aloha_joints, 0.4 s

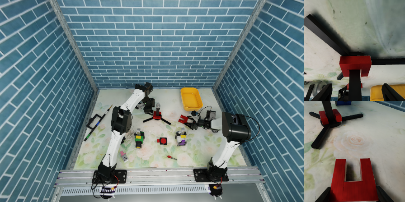R joints -11 111 42 14 -58 -50, 375 -232 17, 46 78 -43, 86 -50 0, 62. L joints -25 140 133 -75 21 -109, 432 39 83, -4 -39 -92, 99 -13 1, 75. Camera -127 61 877, 64 -2 -77, -2 -100 1
[-0.428, 2.449, 2.326, -1.316, 0.371, -1.902, 0.81, -0.187, 1.936, 0.739, 0.253, -1.021, -0.878, 0.68]

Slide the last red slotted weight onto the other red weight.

[-0.396, 2.475, 2.521, -1.497, 0.375, -1.869, 0.82, -0.132, 1.777, 0.881, -0.082, -1.039, -0.908, 0.23]
